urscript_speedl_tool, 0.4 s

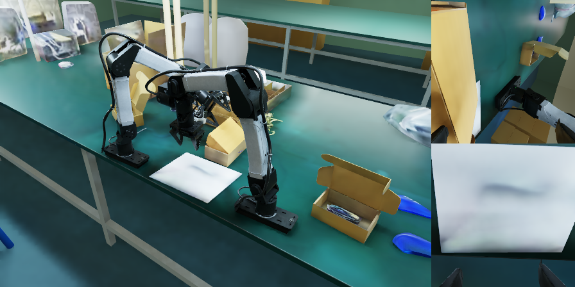R -98 644 976, 5 100 4, 86 -2 -50, 63. L 24 620 1141, 68 51 -53, 45 -86 -26, 92. Camera 785, 0 55 84, 100 0 0

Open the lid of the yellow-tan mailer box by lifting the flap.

speedl(in_tool([-0.001, 0.000, 0.000, 0.00, 0.00, 0.00]), a=5) # right
rq_move(82) # right
speedl(in_tool([0.000, 0.000, 0.000, 0.01, 0.00, 0.01]), a=5) # left
rq_move(0) # left
